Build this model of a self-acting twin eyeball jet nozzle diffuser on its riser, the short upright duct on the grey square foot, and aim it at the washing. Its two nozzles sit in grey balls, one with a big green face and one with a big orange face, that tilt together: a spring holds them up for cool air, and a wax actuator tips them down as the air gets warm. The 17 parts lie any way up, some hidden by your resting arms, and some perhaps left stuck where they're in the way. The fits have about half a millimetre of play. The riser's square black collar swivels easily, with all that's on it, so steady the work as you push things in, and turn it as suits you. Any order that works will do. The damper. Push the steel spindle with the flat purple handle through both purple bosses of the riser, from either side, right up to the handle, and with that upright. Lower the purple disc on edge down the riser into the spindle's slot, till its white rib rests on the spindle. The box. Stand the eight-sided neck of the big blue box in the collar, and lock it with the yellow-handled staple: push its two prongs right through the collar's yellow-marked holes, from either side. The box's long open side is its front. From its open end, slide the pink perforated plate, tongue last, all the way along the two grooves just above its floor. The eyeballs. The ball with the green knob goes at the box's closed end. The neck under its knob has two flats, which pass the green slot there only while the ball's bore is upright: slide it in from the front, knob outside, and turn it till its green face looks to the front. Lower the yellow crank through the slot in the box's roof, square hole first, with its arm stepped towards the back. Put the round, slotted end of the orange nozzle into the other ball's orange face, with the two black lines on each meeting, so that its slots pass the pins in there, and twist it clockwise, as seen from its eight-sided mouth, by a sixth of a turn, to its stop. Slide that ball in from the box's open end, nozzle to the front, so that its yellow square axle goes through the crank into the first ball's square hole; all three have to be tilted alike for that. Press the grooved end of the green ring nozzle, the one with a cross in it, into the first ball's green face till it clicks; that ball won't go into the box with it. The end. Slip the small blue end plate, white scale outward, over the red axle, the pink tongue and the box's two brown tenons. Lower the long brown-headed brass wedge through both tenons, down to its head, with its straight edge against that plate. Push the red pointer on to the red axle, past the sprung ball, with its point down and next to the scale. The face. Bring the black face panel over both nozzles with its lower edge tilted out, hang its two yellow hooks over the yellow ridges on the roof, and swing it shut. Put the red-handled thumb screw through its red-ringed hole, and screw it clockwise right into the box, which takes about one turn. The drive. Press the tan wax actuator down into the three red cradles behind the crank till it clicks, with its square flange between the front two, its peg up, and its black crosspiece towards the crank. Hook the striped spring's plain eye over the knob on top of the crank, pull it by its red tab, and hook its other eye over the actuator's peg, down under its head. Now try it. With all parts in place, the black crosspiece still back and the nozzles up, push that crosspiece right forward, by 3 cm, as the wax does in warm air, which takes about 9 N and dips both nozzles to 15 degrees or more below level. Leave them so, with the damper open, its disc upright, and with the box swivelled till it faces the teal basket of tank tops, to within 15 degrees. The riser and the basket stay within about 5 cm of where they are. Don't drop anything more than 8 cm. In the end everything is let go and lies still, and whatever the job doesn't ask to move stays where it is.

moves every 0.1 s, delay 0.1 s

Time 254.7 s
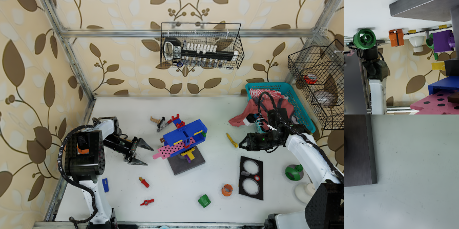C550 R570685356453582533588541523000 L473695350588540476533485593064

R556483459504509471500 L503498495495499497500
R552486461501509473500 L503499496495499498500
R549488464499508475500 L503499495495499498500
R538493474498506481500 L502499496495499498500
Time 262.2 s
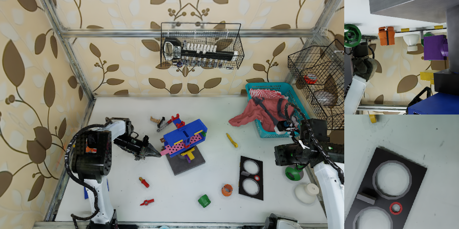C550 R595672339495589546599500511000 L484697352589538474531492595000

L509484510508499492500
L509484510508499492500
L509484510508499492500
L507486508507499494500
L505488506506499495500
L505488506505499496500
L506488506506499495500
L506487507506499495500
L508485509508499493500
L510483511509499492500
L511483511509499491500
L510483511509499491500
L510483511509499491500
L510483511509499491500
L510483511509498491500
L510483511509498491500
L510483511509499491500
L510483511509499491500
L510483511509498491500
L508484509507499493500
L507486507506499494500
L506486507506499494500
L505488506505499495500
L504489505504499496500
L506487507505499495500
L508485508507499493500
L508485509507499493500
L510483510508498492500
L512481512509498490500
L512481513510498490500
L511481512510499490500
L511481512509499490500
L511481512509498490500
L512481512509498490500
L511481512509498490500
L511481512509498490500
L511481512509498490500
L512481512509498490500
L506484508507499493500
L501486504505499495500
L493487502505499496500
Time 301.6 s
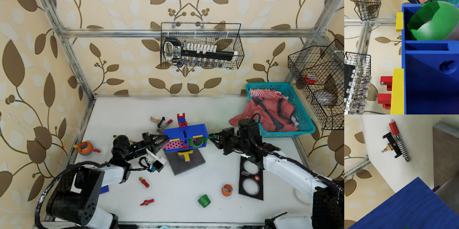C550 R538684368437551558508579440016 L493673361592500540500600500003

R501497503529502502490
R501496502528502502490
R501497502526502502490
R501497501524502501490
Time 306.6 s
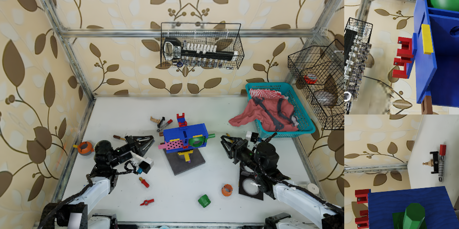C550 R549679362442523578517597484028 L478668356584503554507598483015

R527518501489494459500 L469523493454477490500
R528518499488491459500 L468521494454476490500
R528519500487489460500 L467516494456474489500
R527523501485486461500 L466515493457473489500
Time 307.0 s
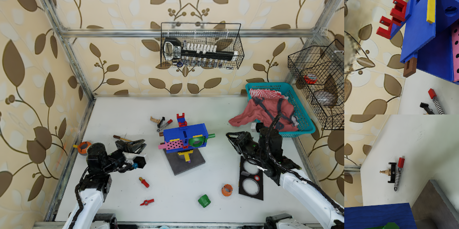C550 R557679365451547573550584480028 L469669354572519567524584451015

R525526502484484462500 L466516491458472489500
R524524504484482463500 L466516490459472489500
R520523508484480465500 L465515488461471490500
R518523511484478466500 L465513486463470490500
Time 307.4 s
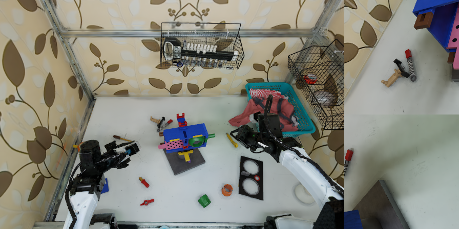C550 R563683370462571559578560479028 L459670353555538574548558434015

R515525515483477468500 L466512485464469491500
R514526516482475469500 L466511485465469491500
R513526517481474471500 L465511485466468492500
R513526517480473473500 L464511484466467492500
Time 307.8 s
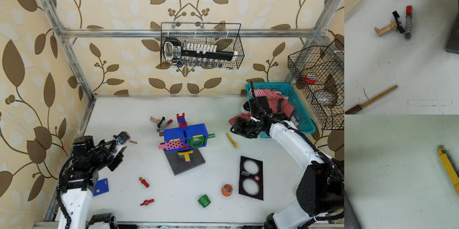C550 R567689381476589539595529492028 L447670350535560572574529440015

R511525514479471475500 L465510483468466493500
R509525512478470477500 L465508482469466494500
R508523506478471480500 L467507482472468496500
R508521502478472482500 L469506482475469497500
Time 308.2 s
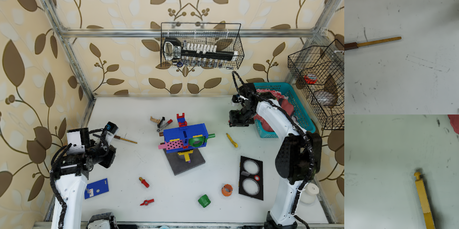C550 R569695391486596523599511511028 L438671348520577561590510458015

R507517493480478486500 L477505484481476498500
R506513488483482489500 L483503485486482499500
R505510482486488492500 L490502489492489499500
R503506482489492495500 L494501492495494500500
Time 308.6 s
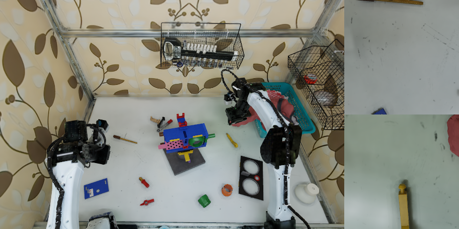C550 R571698396495599510596502529028 L432672346509587548598501480015

R502506485492495496500 L496500495497497500500
R500506488493496497500 L497498497
R500506491494497497500 L498498498
R499506491494497498500 L498497499
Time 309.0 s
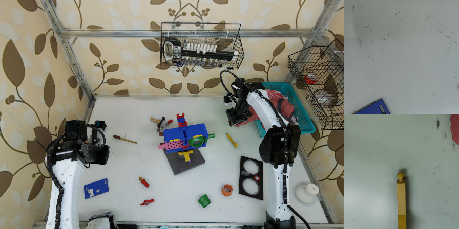C550 R571698394497600506595501532028 L431673344508589545599500483015

R499506493495498498500 L499498499
R500505494497499499500 L499498499
R501502498
hold
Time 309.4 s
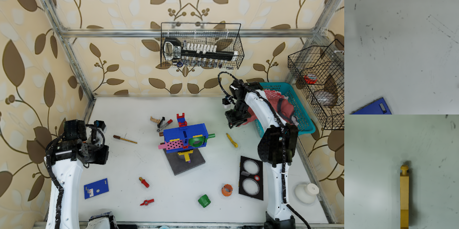C550 R571700392498600501594501534028 L430673344507589545599500484015

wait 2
R500513499500500500504
R500526500
R500535501
R499531507505500500500
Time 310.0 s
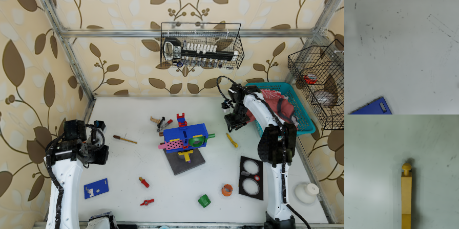C550 R571709389499600495594502534031 L430673344507589545599500484015

R498526512508500501500
R498521514509500501500
R498514515509500501500
R498510514509500501500
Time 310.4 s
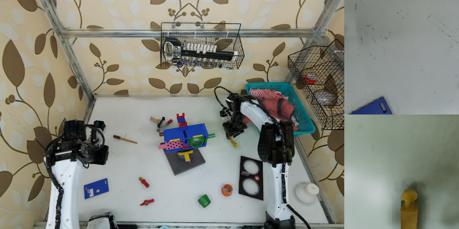C550 R572719388500600495594502534031 L430672344507589545599500484015

R498505512507500501500
R498503509506500501500
R498498508505500501500
R499498507504500501500
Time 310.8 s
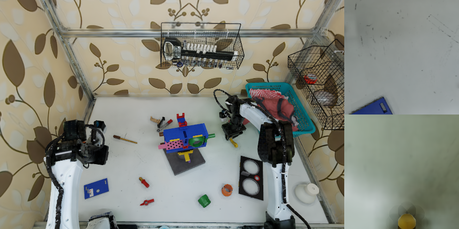C550 R571723389499600498594501534031 L430672344507589545599500484015

R499498507504500501500
R499498507504500501500
R499498507504500501500
R499498507504500501500
R499498506504500501500
R499498506504500501500
R499498504
R499498503
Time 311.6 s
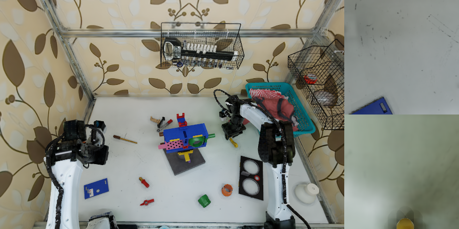C550 R571723391499600501594501535031 L430672344507589545599500484015

hold
hold
R501498498
R501498497
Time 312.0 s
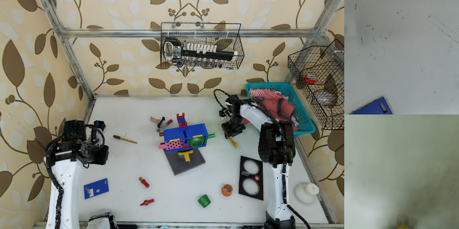C550 R571723392499600503594500535031 L430672344507589545599500484015

R500499497
R500498497
R501498497
R501498497
R500499498
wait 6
R500499499499500500469
R500499499499500500469
R500499500500500500488
R500499502500500500491
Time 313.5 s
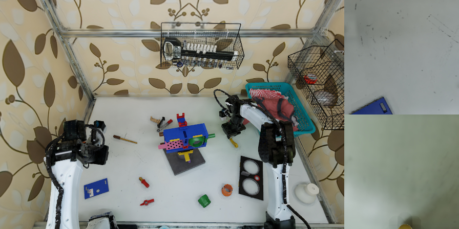C550 R571723391499600502594500535010 L430672344507589545599500484015

R500498502501500500491
R500499502501500500491
R500499503
R500499503
R500499502
R500499502
R500499502
R500499502
R500499502
R500499502
R500499502
R500499502
R500499502
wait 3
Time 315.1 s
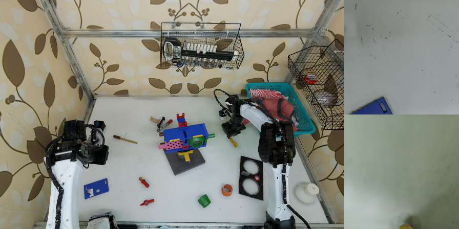C550 R571722392499600502594500535010 L430672344507589545599500484015

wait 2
R500493499
R500485498
R499470496500499499491
R498458493501499499491
R491442484509497496491
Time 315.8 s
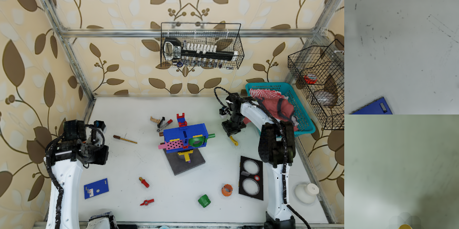C550 R571718393499600503594500535010 L430672344507589545599500484015

R484431475516494494491
R478426468520493492491
R477428472524494493491
R480435478525497494491
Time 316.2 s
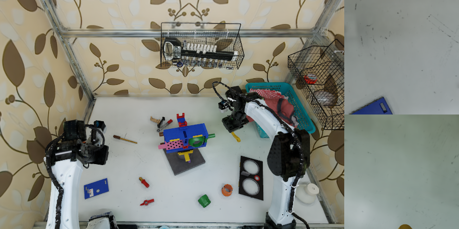C550 R565695385502598520590490541010 L430672344507589545599500484015

R484441479525499495491
R484442481525500496491
R482440482526500498491
R482437483527501500491
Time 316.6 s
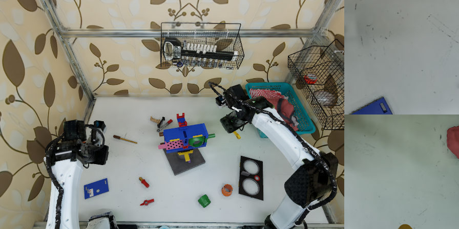C550 R558672376503589545587476543010 L430672344507589545599500484015

R482436483527503502491
R473444487530504506491
R463451490534504510491
R450468499537505516491
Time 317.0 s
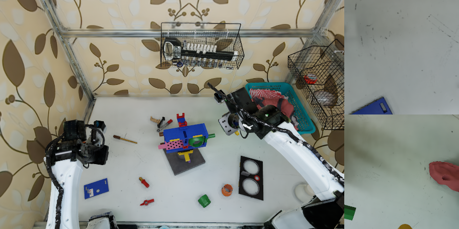C550 R549652367497573568586467539010 L430672344507589545599500484015

R442479508539506520491
R436484515539508527491
R433481518540509533491
R433475516538510540491
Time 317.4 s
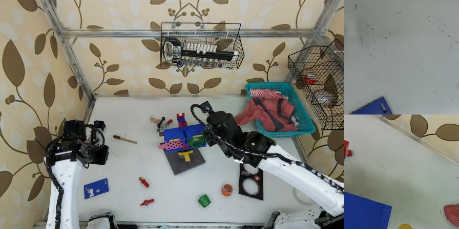C550 R530651364487548587589467532010 L430672344507589545599500484015

R434475515535510544491
R454486513526509537491
R475497509519507529491
R494498507513507522491
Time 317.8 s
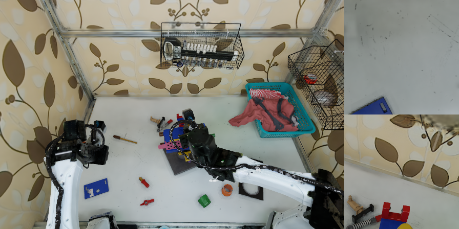C550 R510652366480519596596485523010 L430672344507589545599500484015

R499497504509505517491
R498497503506504512491
R498500502504503509491
R497504501502502506491
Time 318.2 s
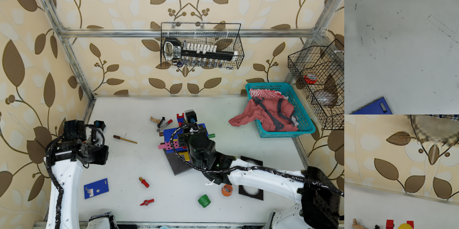C550 R510650367482509598598495518010 L430672344507589545599500484015

R497507501501501505491
R497508500501501504491
R497508500501501504491
R497507500501501503491
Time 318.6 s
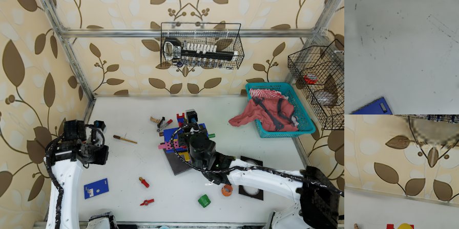C550 R510650368483507598598498518010 L430672344507589545599500484015

R498504500
hold
R501497500
hold
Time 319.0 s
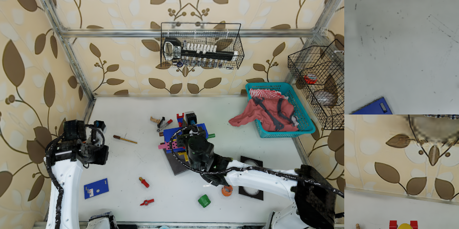C550 R509652368483506598599500517010 L430672344507589545599500484015

hold
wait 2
R500504500
R501508499
R501508499
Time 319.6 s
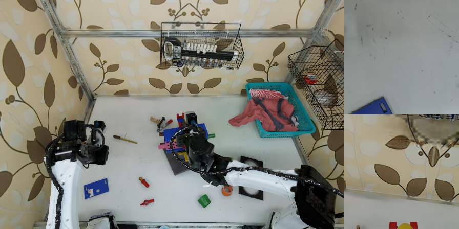C550 R509652368483506598599500517010 L430672344507589545599500484015

R500506500
hold
hold
hold
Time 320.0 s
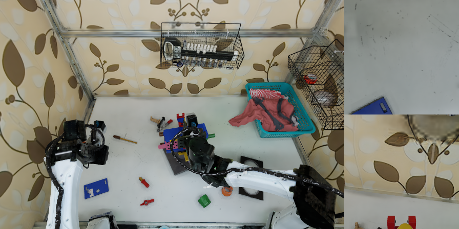C550 R510653367484506598599500517010 L430672344507589545599500484015

hold
hold
hold
hold
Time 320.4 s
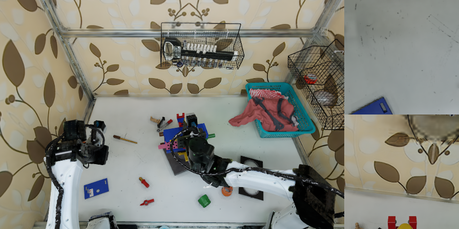C550 R510654367484506598599500517010 L430672344507589545599500484015

R500502500
R501503499
R501505499
R500505500
R499504500
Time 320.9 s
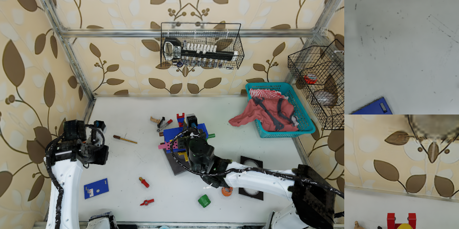C550 R510655367484506598599500517010 L430672344507589545599500484015

R499505501
R499506501
R499507500
R500505500
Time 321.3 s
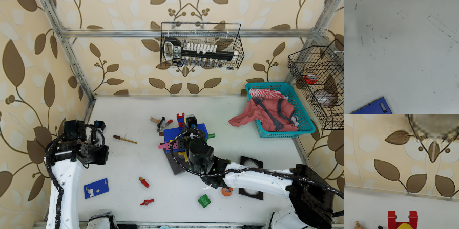C550 R510656367483506598599500517010 L430672344507589545599500484015

R500503500
hold
hold
R500503500
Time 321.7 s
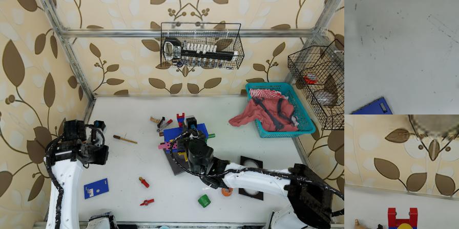C550 R510657367483506598599500517010 L430672344507589545599500484015

R500507501
R499509501
R499509501
R499508501
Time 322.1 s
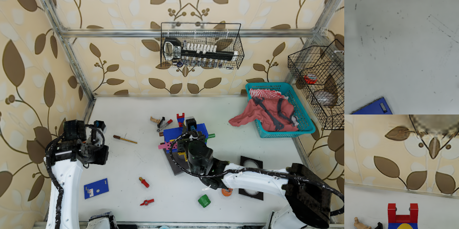C550 R509659367483506598599500517010 L430672344507589545599500484015

R500507501499499500491
R500507501
R499508501498499500491
R500509501
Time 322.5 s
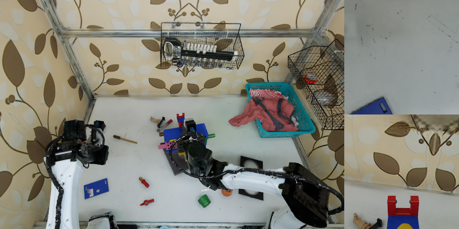C550 R509661367483507598599499517010 L430672344507589545599500484015

R499510501497500500491
R500511501497500500491
R500511501497500500491
R500512501496499499491
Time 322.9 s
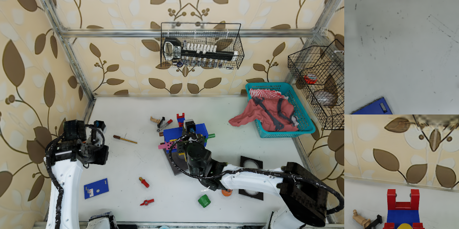C550 R509663367484508598599500516010 L430672344507589545599500484015

R499515501496499499491
R499515501495499499491
R500516501495499498491
R500516501495499497491
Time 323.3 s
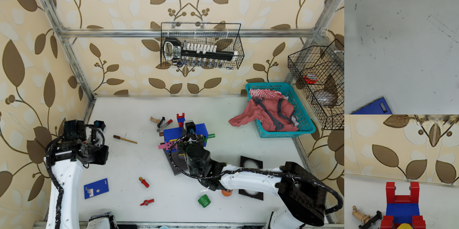C550 R510666367484510598599500516010 L430672344507589545599500484015

R500514501496499497491
R500512501497499498491
R500511501497499498491
R500510501497499498491
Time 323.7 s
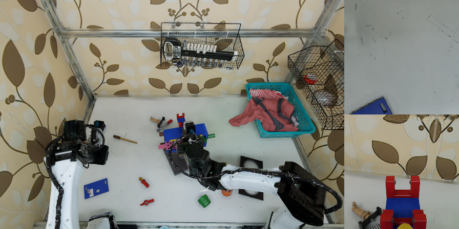C550 R510667368484512598599500516010 L430672344507589545599500484015

R500510501497499498491
R500510501497499497491
R500510500497499497491
R499510500497499498491
R500509499498499497491
R500508499498500497491
R500508499498500497491
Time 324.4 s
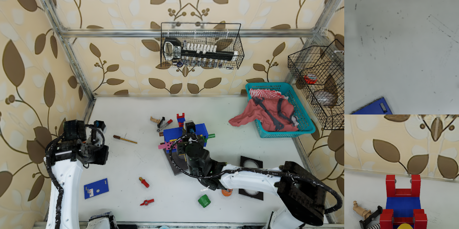C550 R509667368483512598599501517010 L430672344507589545599500484015

R501507499498500497491
R500500500500500500491
hold
hold
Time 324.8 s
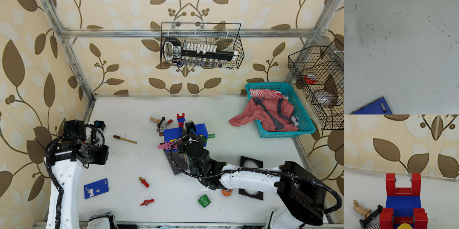C550 R509668368483513598599501517010 L430672344507589545599500484015

hold
R500499500500500500514
R500499500500500500510
R500498500501500500508
R499497499
R499497499
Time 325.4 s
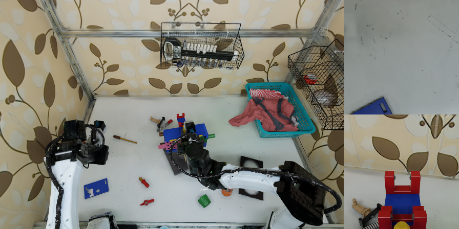C550 R510668368484513598599501517020 L430672344507589545599500484015

R500498500
R500498500
R500497500
R500497500
R500498500
R500498500
R500498500
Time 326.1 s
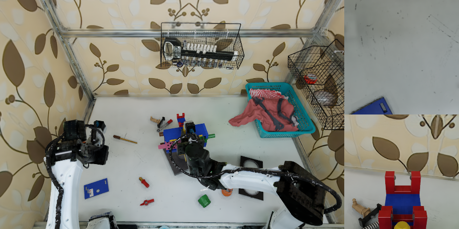C550 R510668368483513598599500517020 L430672344507589545599500484015

R500498500
R500498500
R500498500
R500498500
R500498500
R499498500
hold
hold
R499498500
hold
R499498500
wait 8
R503496487 L498508506495489501515
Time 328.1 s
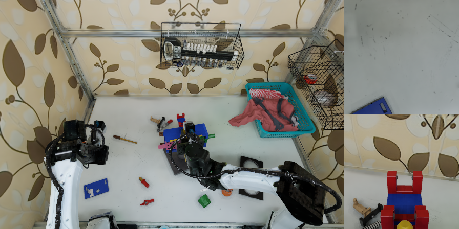C550 R509668368483513598598500517020 L430672344507589545599500484015

R506494473500501502500 L496516511490477502515
R526486466496502495500 L492524516488466505509
R549475466492505490500 L487524518489459508500
R573470475487508484500 L482522519493454512500
